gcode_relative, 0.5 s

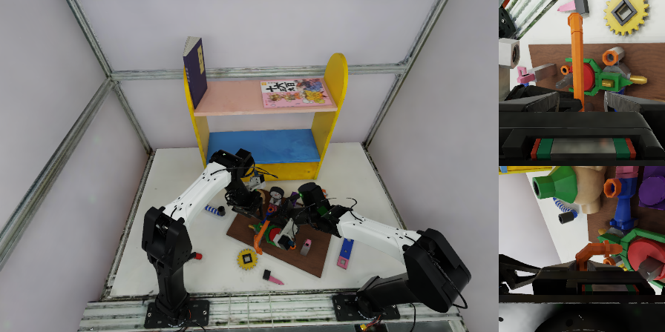R 257 -14 138, 19 82 -54, -34 -47 -82, 14. L 248 45 190, -25 -43 -87, 45 74 -50, 45. Camera -118 62 877, 65 -1 -76, -3 -100 -2

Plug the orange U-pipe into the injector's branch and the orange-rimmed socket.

T1 G91 G1 X-1.4 Y-1.3 Z-0.5 A-0.1 B0.3 C0.0 S0.0
T2 G91 G1 X0.4 Y2.2 Z0.5 A0.2 B0.1 C0.4 S45.8
